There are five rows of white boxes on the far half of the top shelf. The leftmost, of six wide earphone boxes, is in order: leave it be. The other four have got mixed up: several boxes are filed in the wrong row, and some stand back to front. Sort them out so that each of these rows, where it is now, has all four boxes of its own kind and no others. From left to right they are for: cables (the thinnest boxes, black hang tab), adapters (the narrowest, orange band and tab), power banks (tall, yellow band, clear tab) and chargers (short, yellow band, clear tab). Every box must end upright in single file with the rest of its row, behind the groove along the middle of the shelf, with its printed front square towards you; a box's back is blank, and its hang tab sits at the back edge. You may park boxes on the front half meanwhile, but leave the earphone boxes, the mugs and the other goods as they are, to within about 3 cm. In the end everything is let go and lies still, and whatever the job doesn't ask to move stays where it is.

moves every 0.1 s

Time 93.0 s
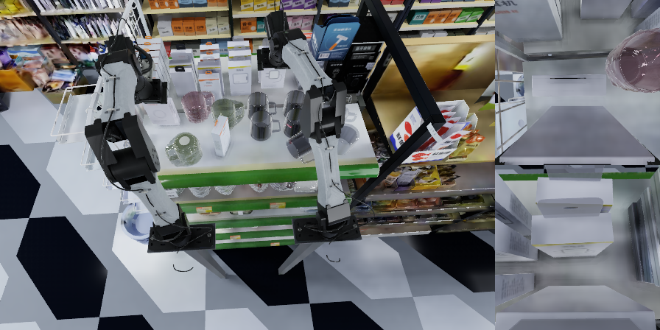C562 R525670448497580560600501504083 L424666399503592539600497499078

R499514522503498501500 L503532490
R498510521503498501500 L502528490
R498504518504498501500 L502519490
R498500515505499501500 L502512491503501501500
R499491512506499501500 L501502492503501501500
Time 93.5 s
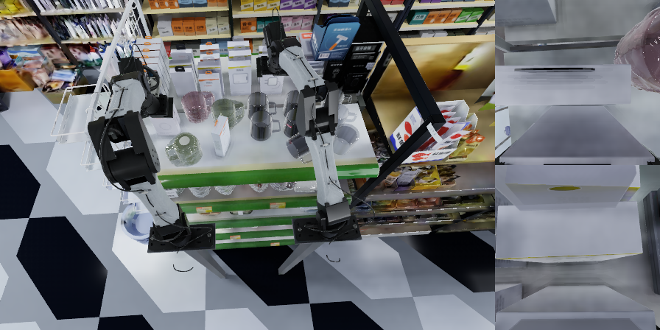C562 R525682452496582557600501504083 L424681398504593538600497499078

R499486509505499501500 L501494493503501501500
R500486507504499500500 L501490494504501501500
R500486507504499500500 L501489495504501501500
R500485507504499500500 L501489495504501501500
R500485506504499500500 L501489494504501501500
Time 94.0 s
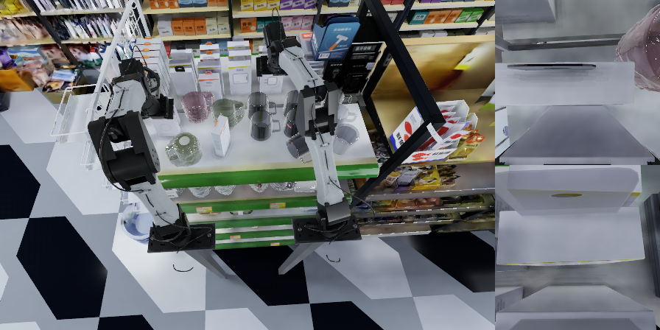C562 R525682453496582558600502504083 L424681398504593538600497499078

R500485506504499500500 L501489494503501501500
R500485506504499500500 L501489494503501501500
R500485506504499500500 L501489495504501501500
R500485506504499500500 L501489495504501501500
R500485506504499500500 L501489494503501501500
R500485506504499500500 L501489494503501501500
R500487505504499500500 L501489495504501501500
R501490503503499500500 L501489495504501501500
